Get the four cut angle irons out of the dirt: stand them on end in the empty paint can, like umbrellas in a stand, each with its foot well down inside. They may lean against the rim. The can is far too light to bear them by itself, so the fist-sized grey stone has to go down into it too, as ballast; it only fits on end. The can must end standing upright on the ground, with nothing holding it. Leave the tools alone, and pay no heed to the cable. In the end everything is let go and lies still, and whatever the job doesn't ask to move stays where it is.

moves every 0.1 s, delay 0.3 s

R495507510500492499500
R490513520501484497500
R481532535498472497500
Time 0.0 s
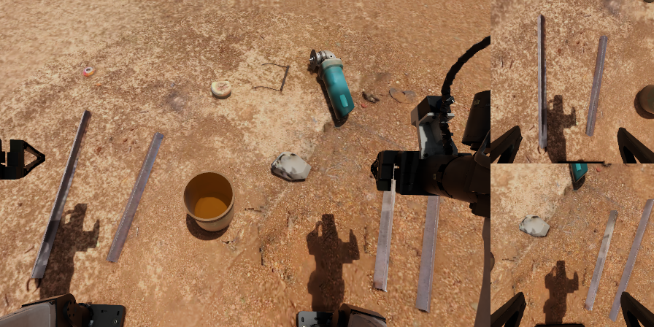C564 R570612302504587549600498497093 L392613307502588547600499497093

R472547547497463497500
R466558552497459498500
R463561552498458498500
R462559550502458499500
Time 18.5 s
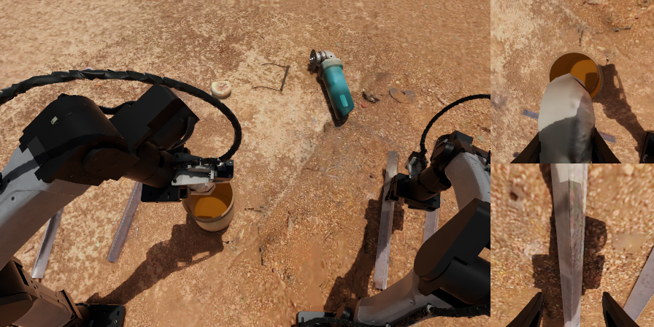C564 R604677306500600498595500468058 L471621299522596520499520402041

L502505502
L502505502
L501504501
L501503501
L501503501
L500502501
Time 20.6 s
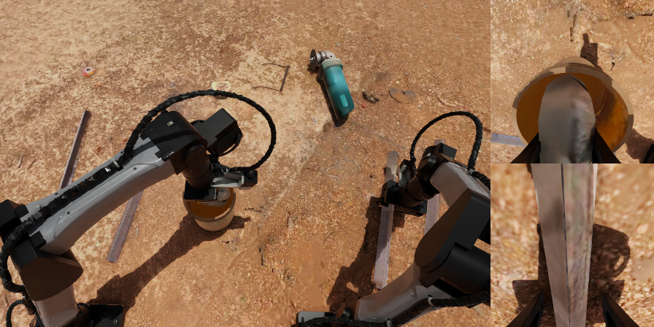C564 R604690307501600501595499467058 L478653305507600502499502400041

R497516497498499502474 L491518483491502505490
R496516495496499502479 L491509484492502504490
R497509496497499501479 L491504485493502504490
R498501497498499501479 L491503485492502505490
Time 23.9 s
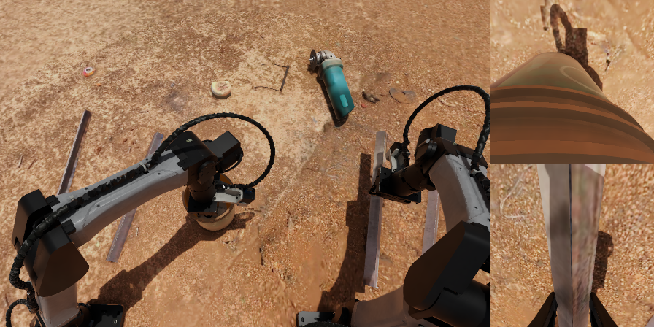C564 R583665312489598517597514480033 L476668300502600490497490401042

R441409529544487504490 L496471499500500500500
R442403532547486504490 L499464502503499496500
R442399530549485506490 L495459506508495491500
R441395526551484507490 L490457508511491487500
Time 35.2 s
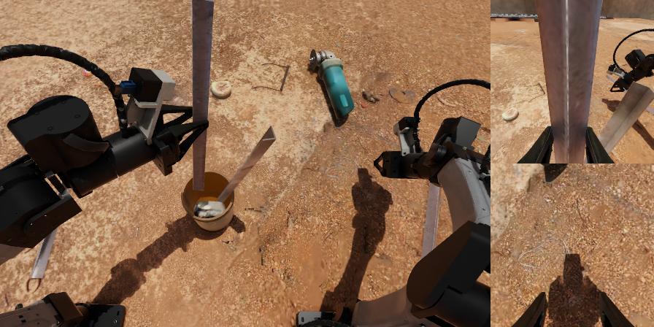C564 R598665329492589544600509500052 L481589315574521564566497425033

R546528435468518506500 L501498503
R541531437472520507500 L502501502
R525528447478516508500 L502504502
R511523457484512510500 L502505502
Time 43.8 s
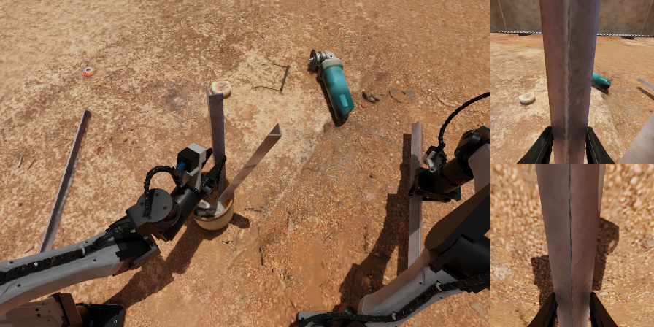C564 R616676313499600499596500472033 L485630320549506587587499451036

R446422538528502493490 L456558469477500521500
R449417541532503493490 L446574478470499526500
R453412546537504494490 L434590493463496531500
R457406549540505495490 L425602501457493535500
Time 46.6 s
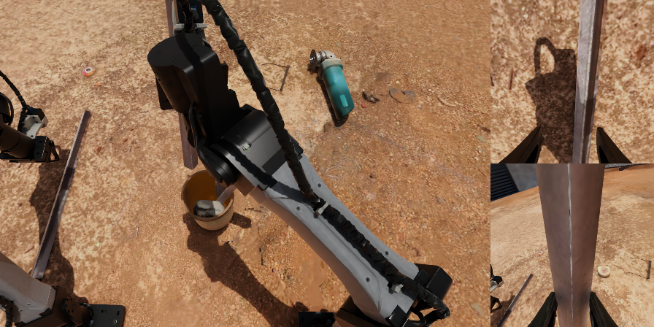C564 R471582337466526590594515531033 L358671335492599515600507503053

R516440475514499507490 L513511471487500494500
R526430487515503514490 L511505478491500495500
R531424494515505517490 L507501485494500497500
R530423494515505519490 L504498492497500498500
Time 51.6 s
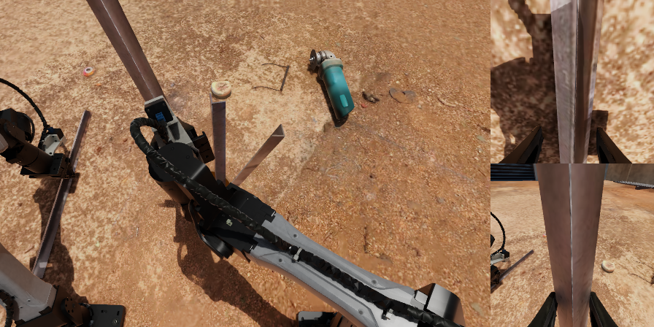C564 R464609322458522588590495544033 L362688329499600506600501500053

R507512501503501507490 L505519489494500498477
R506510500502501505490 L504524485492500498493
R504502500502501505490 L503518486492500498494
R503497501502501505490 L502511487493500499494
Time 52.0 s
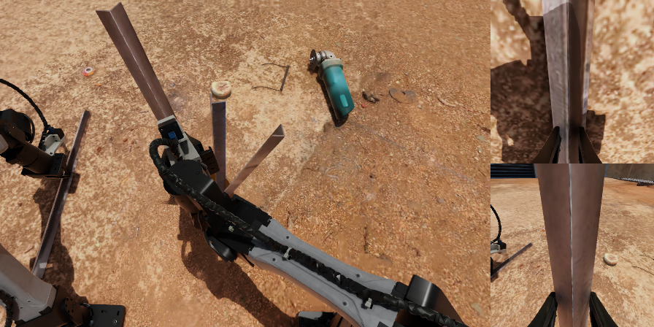C564 R465618322458522588590496544033 L363687330501600507600499500019

R503496501502501505490 L502511489493500499504
R503496501502501504490 L502512489494500499500
R503497501501501504490 L502512489494500499500
R504498501501501503490 L502513489494500499500
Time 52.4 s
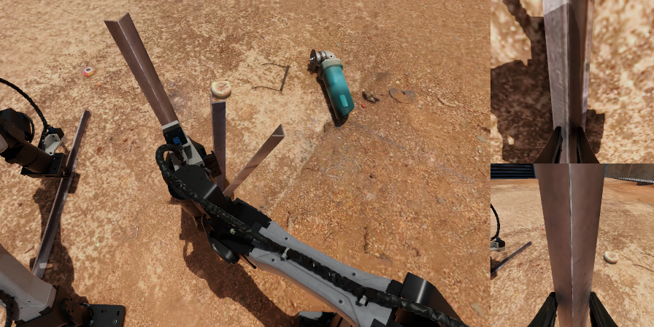C564 R466620322458521588590496544033 L363687330501600507600499500016

R504499501501500503490 L502513489494500499500
R503499501 L502513489494500499500
R502497500 L502513489494500499500
R500494499 L502513489494500499500
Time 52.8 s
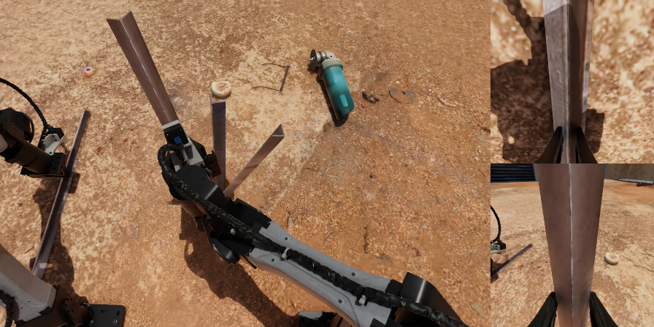C564 R466620322458520588590498543033 L363687330501600507600499500015

R499494498 L503512489494500499500
R499494498 L502512489494500499500
R499494498 L503512490494500499500
R500495499 L502512490494500499500
R500495499 L502512490494500499500
R500495499 L502512490494500499500
R500495499 L502512490495500499500
R500496499 L502512490495500499500
R500497499 L502512490495500499500
L502512490495500499500
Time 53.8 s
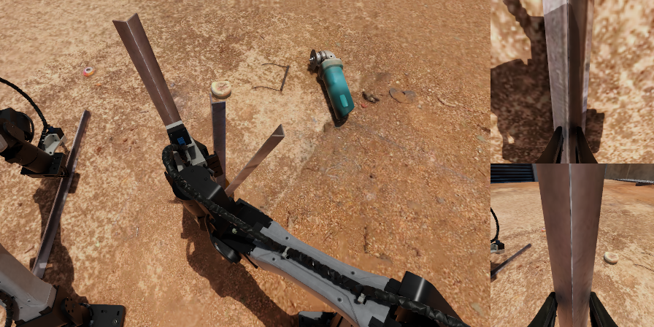C564 R466621322458520588590499543033 L363687330501600506600499500015

L503512490495500499500
L503512490495500499500
L502512490495500499500
R501502501 L501503490495500498540
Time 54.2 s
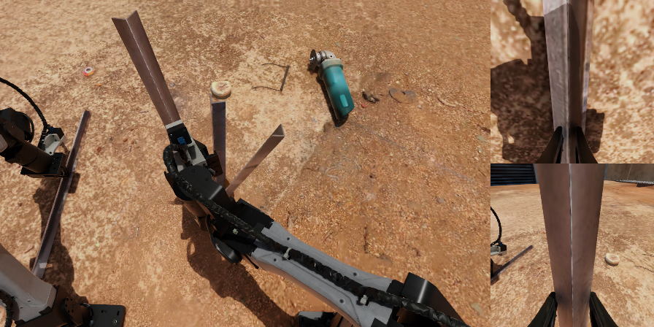C564 R466620322457519588590499544033 L363687330501600506600499500015

R501504502500501501490 L501494490495500498540
R501511502 L499490495497500499525
R501518502 L496484503
R501520503498501499490 L494489510505500501500
R501520503497501498490 L492494514507500502500
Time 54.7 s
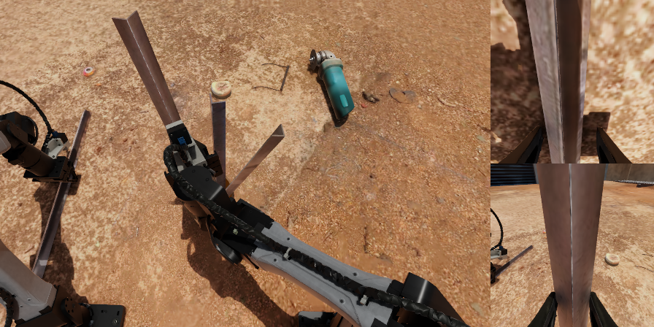C564 R467620322457518588590500544033 L364689326503600499600497500054

R500517503497501497509 L492499515507500502500
R501518504497501496500 L492504514507500502500
R506517497496502495515 L492507513507500502500
R511517489496503494515 L493511511506500502500
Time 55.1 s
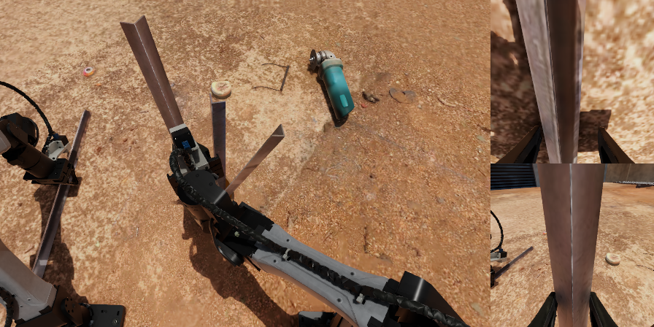C564 R467621322457517589590501543033 L365689324504600496600496500056

R522520472492504491509 L494511510505500501500
R529535459487504486500 L494511510505500501500
R539548447482504482500 L494511510505500501500
R549558443479505478500 L494511510505500501500
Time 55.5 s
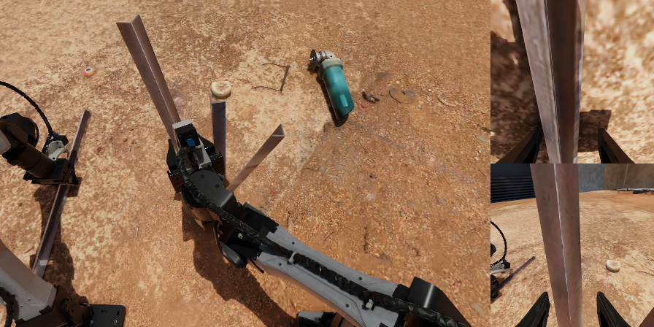C564 R469614320458509590591506542047 L365689324504600497600496500056

R563565450479508476500 L494512510505500501460
R572567458481511475500 L494512510505500501460
R578568479484517474500 L499512509505500499474
R579565494486520473500 L502512507504500498480
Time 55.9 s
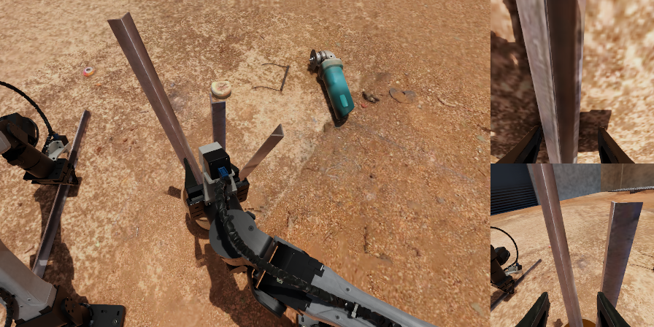C564 R482606303458508590590514541048 L364690324503600497600497500047

R574557516487525473500 L503512506503500498480
R572550532488528474500 L503512505502500498480
R565542546488529476500 L503507506503500498490
R559537553487527477500 L502500507504500498490
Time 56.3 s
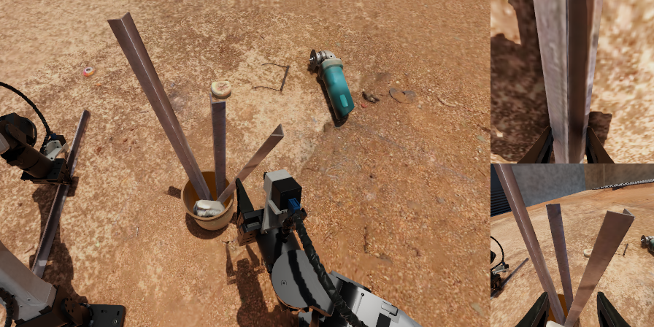C564 R509606297475509596596518523048 L362690325501600498600499501033

R552532560487523480500 L502501507504500498490
R548525564487519483500 L502501509504500498490
R546523565488515487500 L502501509504500498490
R545524566487512489500 L502501509504500498490
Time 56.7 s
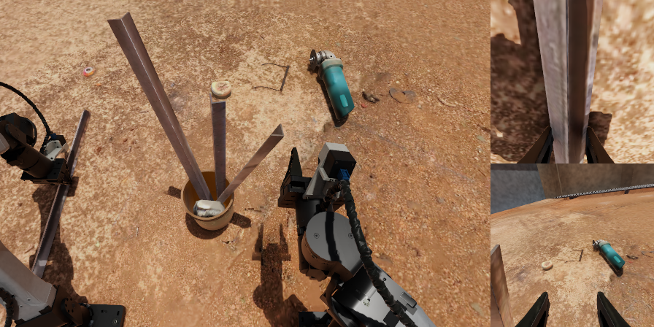C564 R530606310507509599599514491048 L362690325501600498600499501033

R546529566486510492500 L502501509504500499490
R546536567485508493500 L502501509504500499490
R539545554482506494500 L501501509504500499490
R531551542480504495500 L501501507504500498490
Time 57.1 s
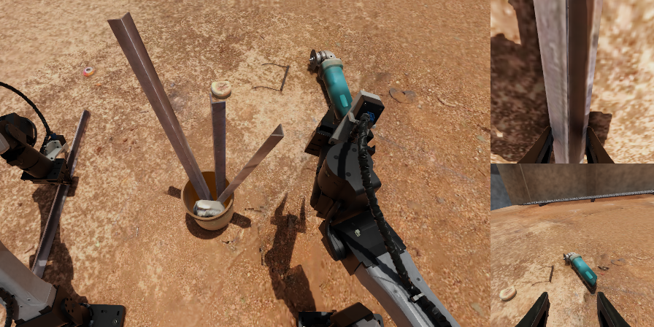C564 R549602331532506595594511468048 L362690325501600498600499501033

R514550526479501495500 L501501507503500498490
R504548516480499495500 L502501507503500498490
R498549511480498495500 L502501507503500498490
R497550510479498495500 L502501507503500498490
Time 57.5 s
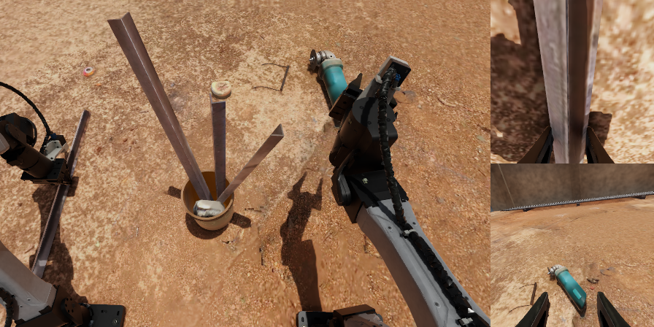C564 R563602346542505591590511458048 L362690325501600498600499501033

R498552509479498495500 L502501507503500498490
R498553509478498495500 L502501507503500498490
R499550508479499496500 L502501507503500498490
R500543504482500497500 L502501507503500498490
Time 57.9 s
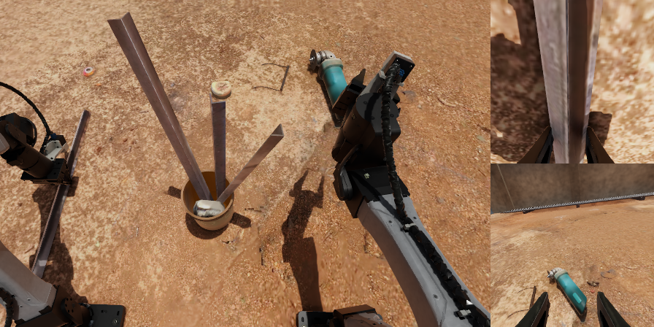C564 R564601347542505591590511458048 L362690325501600498600499501033

R501532499485500498500 L502501507503500498490
R501521497489500498500 L502501507503500498490
R501515496492500499500 L502501507503500498490
R501510497495500499500 L502501507503500498490
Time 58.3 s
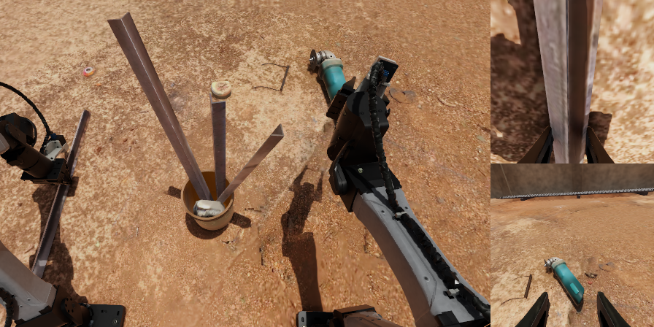C564 R563609350541512590591505458048 L362690325501600498600499501033

R501506498497500500500 L502501507503500498490
R501503498 L502501507503501498490
L502501507503500498490
L502501507503500498490
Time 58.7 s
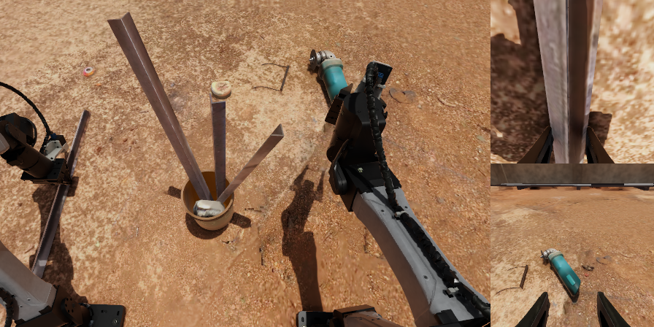C564 R563613350541518589591500459048 L362690325501600498600499501033

L502501507503500498490
L502501507503500498490
R500498499 L502501507503500498490
L502501507503500498490
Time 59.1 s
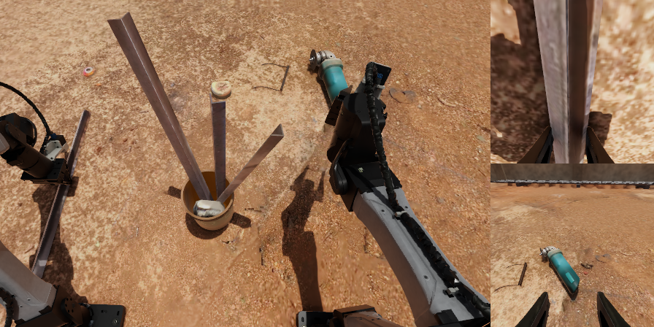C564 R563614349541520589591499459048 L362690325501600498600499501033

L502501507503500498490
L502501507503500498490
L502501507503500498490
L502501507503500498490
L502501507503500498490
L502500507503500498490
L502501507503500498490
L502501507503500498490
L502501507503501498490
L502501507503500498490
L502501507503500498490
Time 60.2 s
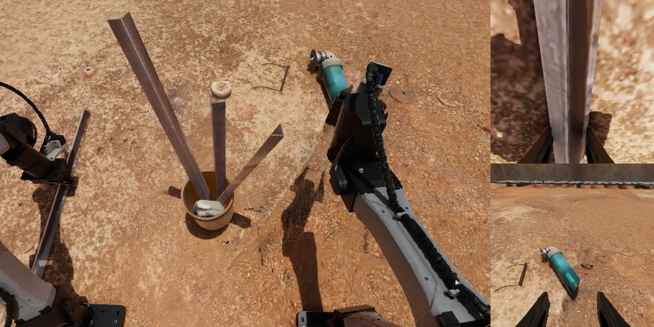C564 R563614349541519589591500459048 L362690325501600498600499501033

L504494503502500498490
L506488499500500497490
L509473499500500496490
L511458499501500495490
L524440498505501494490
L533424499510502495490
L545408500518505497490
L553395500525507497490
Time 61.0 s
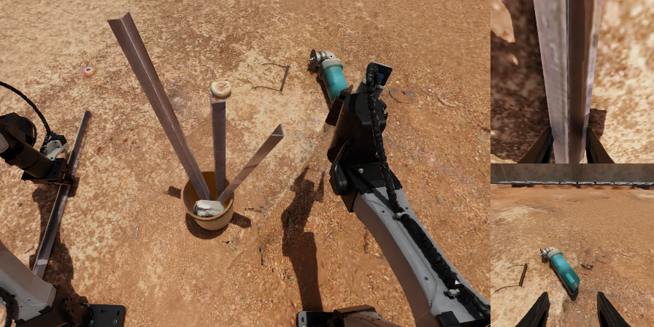C564 R563614349541519589591500459048 L365689324506600496600494501033

L556393497529509496490
L554398495530510495490
L552403495532511495490
L551404495535512495490
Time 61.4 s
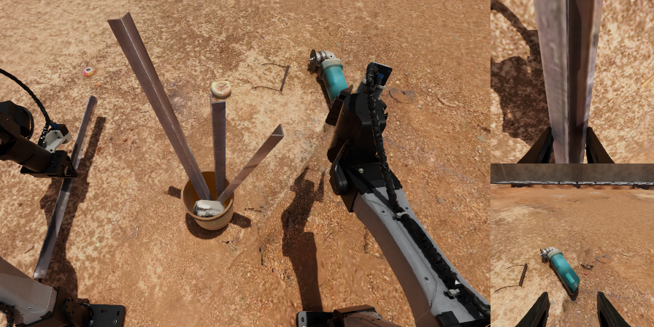C564 R563614349541519589591500459048 L378671324510599507599490493033

L551401495538514495490
L551397497543515495490
L550393497546516494490
L550390496549517493490
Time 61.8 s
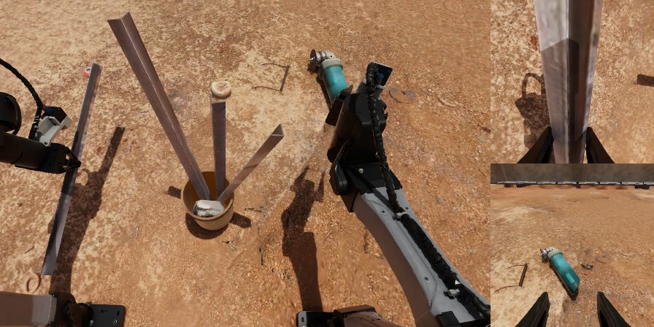C564 R563614349541519589591500459048 L394649322517594529597489478033

L550387494550518492490
L551385491552518491490
L552382486553519488490
L553378481554520486490
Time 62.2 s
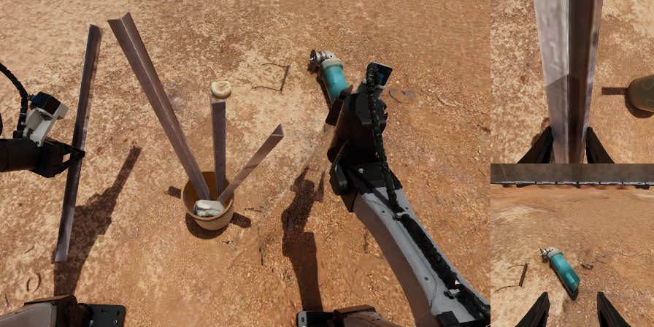C564 R563614349541519589591500459048 L411625319530577556591495458033

L554374475554521483490
L555371468554522480490
L556372460552524475490
L556373453550525471490
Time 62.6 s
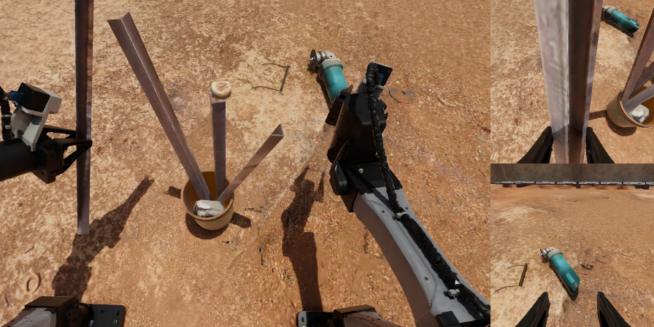C564 R563614349541519589591500459048 L427606315549553570581503441033

L558385448543528468490
L558395444536529466490
L546418450528524472490
L532435458521518477490
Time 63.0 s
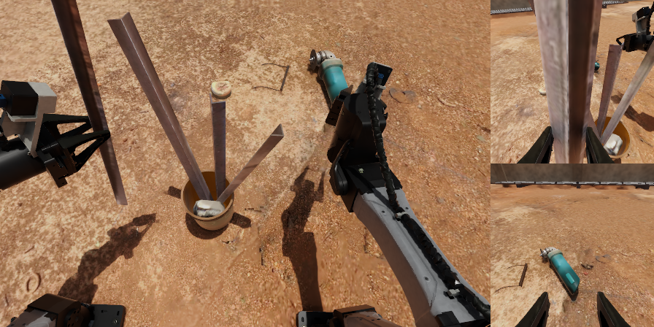C564 R563614349541519589591500459048 L444590310570527566567505426033

L511440471520509482490
L498440479520503485490
L490437482521499486490
L488434480522499486490
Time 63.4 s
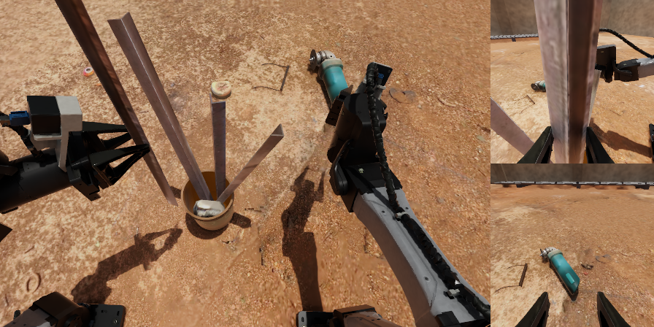C564 R563614349541519589591500459048 L464586301588509546546500411033

L487435481522499487490
L487436481522498487490
L488438480521499488490
L489442481520499489490
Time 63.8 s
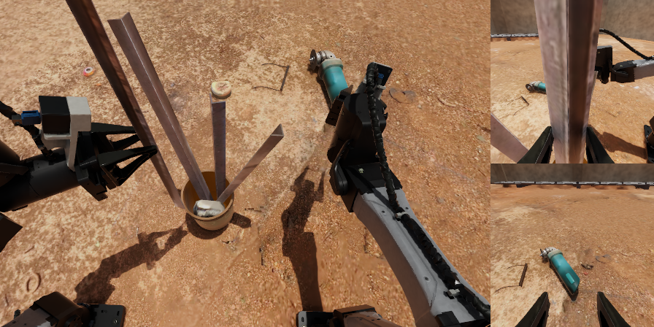C564 R563614349541519589591500459048 L465586301589508545545498411033

L491452487516499491490
L494467494512499493490
L498486501506499496490
L502501504
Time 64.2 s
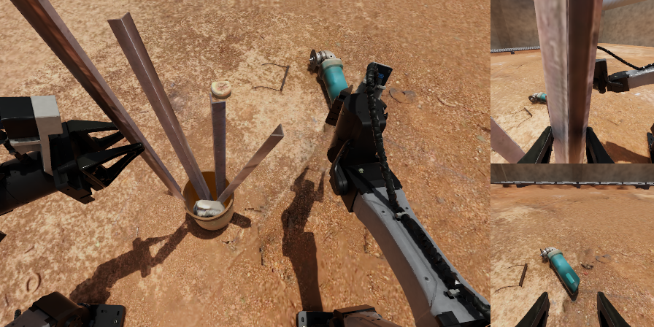C564 R563614349541519589591500459048 L463576297589498545545505411033

L503508505
L503510506497499502490
L502510506497499502490
L501509505497499502490
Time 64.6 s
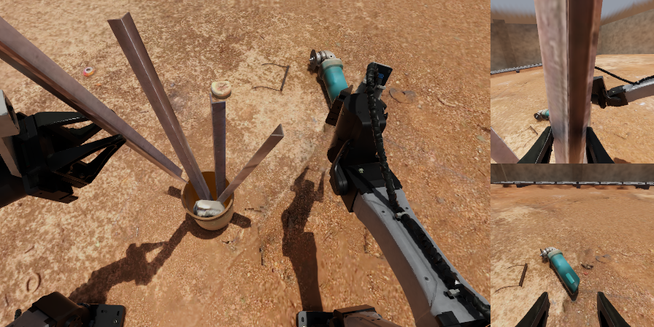C564 R563614349541519589591500459048 L462568295589488544546512412033

L501508504
L500507502
L500506502
L500506502
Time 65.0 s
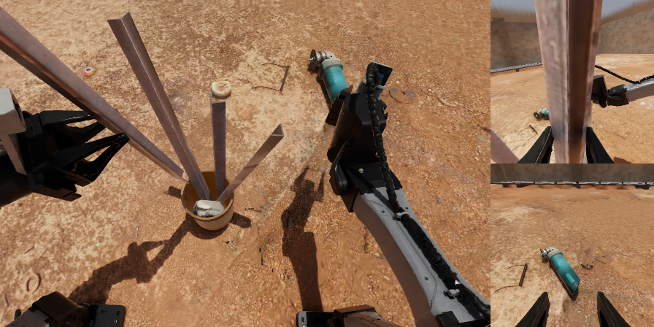C564 R563614349541519589591500459048 L462568296589489544545511412033

L500505502
L500503501
hold
hold
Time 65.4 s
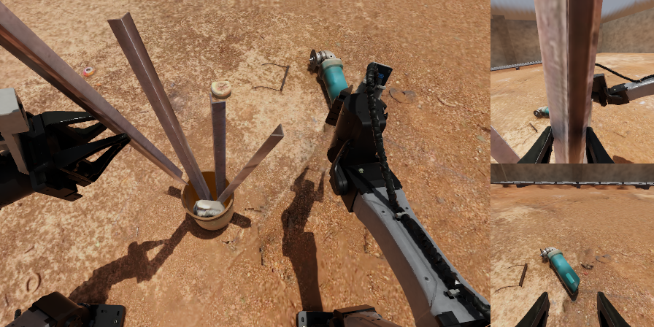C564 R563614349541519589591500459048 L462570296589490545546510412033

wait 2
L503503501502502500490
L506507502504504501490
L510518507504506502490
L512525510504507502490
L509530509504506501490
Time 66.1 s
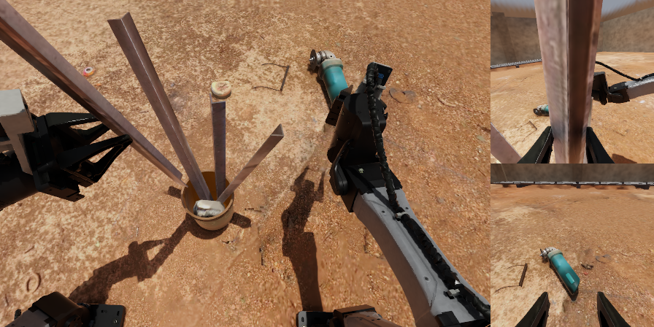C564 R563614349541519589591500459048 L463571297589491545546509412033

L504530506505504499490
L500527504505504496490
L497523504505504494490
L496521507504504493490
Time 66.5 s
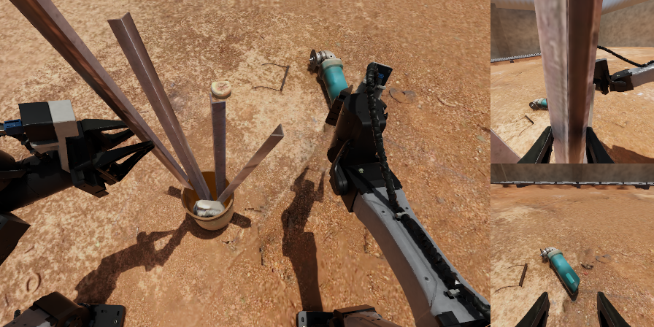C564 R563614349541519589591500459048 L466584301590496542543509410033

L496521509502504493490
L497524509502503494490
L497525509501503494490
L499526506500503494490
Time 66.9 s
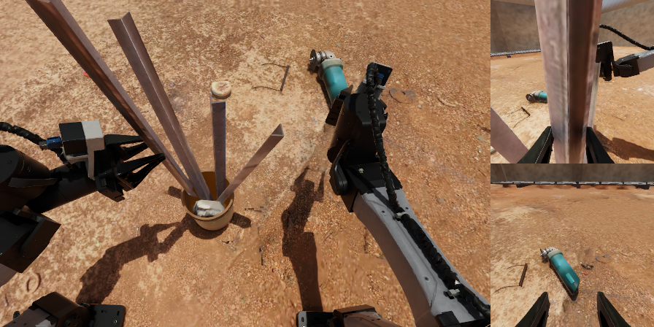C564 R563614349541519589591500459048 L465598305591496542542505409033

L499526505500503495490
L499522503499503496490
L499517502499502498490
L500504499501502498490
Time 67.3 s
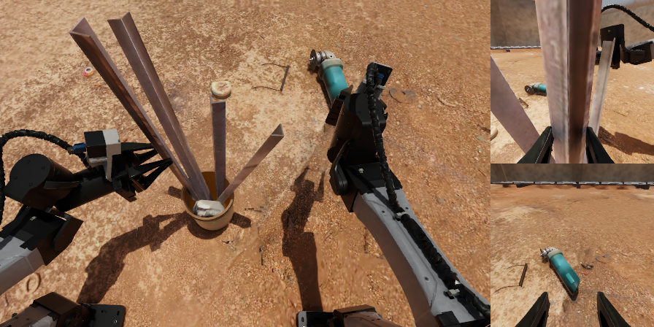C564 R563614349541519589591500459048 L464614310590497543542498409033

L500495498503502498490
L500491498503502498490
L500492498503502498490
L500494498502502498490
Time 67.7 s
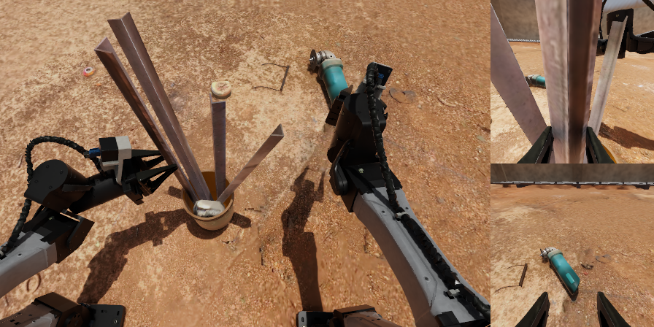C564 R563614349541519589591500459048 L464620311591498542542494410033

L500494498502502498490
L500495498
L500497498
L500497498
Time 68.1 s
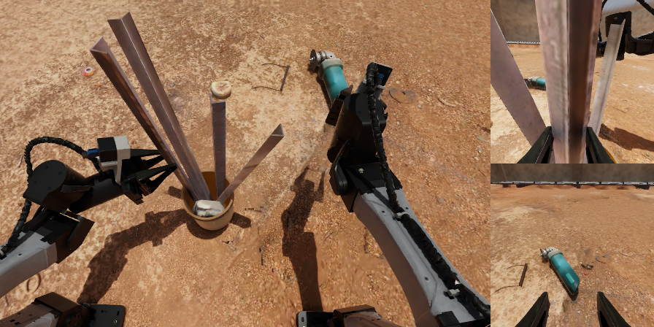C564 R563614349541519589591500459048 L464620311591497542542495409033

L500498499
L500498499
hold
hold
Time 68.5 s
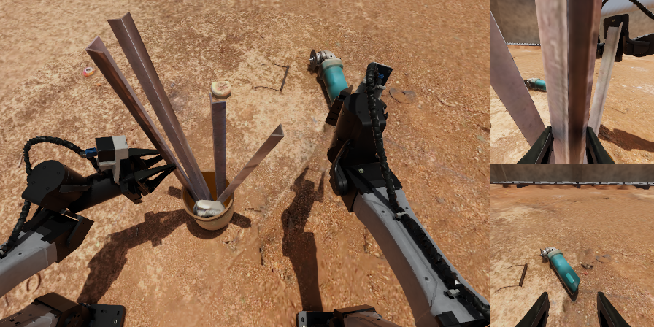C564 R563614349541519589591500459048 L464619310591496541541495409033

L500499499502500499490
L499499498503501498490
L498506498502501497490
L496513499
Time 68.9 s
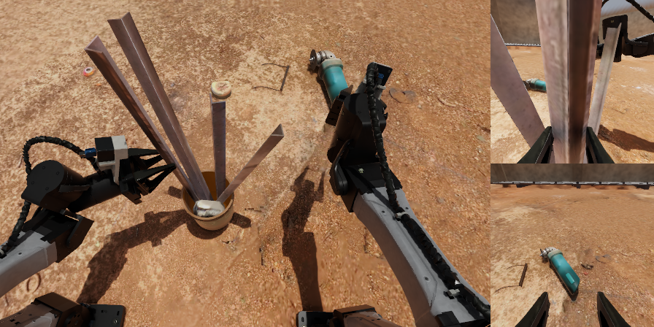C564 R563614349541519589591500459048 L464619310591495541541495409033

L497519501498500499490
L497522502495499501490
L498516502496499501490
L498510501497499501490
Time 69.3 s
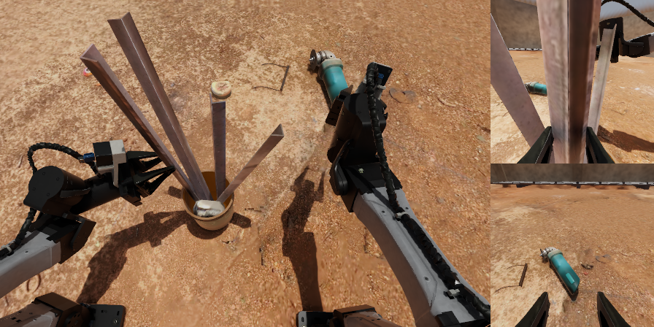C564 R563614349541519589591500459048 L463620309592492539539497408034

L496510498496501501514
L493510495495502502513
L479509491494501502515
L467516488489501504500
